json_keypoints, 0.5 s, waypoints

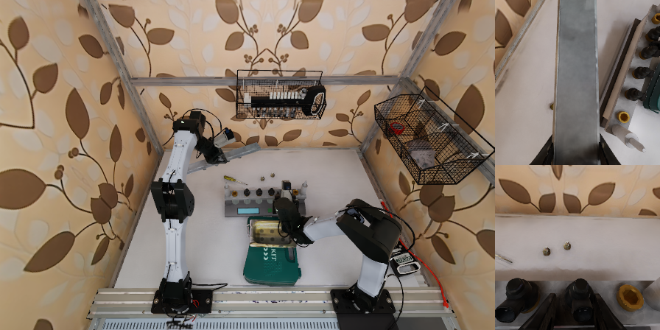R 380 -70 103, 95 -1 -31, -1 -100 3, 38. L 481 183 222, 21 -52 -82, -91 -41 3, 38. Camera -144 71 879, 67 1 -75, 0 -100 -1
{"right": {"points": [266.0, -68.6, 139.9, 380.4, -41.2, 102.3, 380.1, -99.2, 103.8]}, "left": {"points": [456.0, 246.0, 320.9, 455.3, 171.2, 222.8, 507.7, 195.0, 221.2]}}

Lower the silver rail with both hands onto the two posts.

{"right": {"points": [234.6, -73.6, 189.3, 350.7, -41.1, 159.0, 348.9, -106.0, 152.7]}, "left": {"points": [439.6, 174.7, 315.1, 445.4, 106.4, 216.0, 464.7, 111.8, 215.5]}}
